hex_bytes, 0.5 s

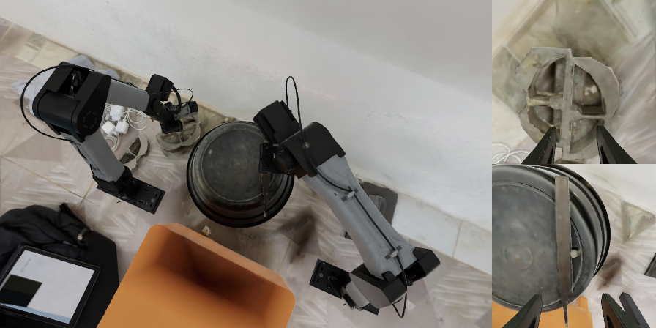R 79 619 144, -6 99 14, 100 7 -4, 59. L -260 887 353, 18 98 8, 38 0 -92, 41. Camera 997, 0 98 22, 100 0 0

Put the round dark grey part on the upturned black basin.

7FE7C286C8007DE7E95E28277DB8477F47F58318F4
